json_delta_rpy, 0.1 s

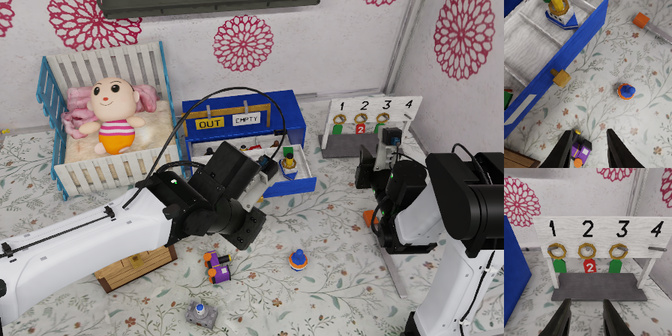R 426 -366 114, 99 -12 -10, -12 -99 1, 33. L 268 -63 149, 38 -43 -82, -78 -62 -4, 36. Camera -119 2 745, 65 -12 -76, -18 -98 0

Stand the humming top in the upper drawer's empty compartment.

{"right": {"grip": 0.37}, "left": {"position": {"x": -6.2, "y": -5.0, "z": -3.6}, "rotation": {"roll": 0.0, "pitch": 0.2, "yaw": -0.9}}}
